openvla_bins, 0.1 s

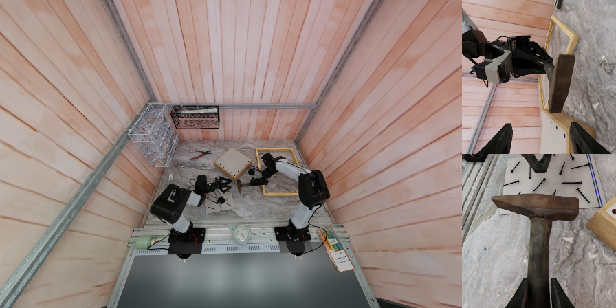R 140 195 854, -69 61 39, -18 -67 72, 21. L -8 191 816, 96 -11 26, -8 77 63, 56. Camera 878, 1 -63 -77

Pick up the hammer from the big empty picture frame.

128 128 128 127 127 128 0 129 128 128 129 129 129 157
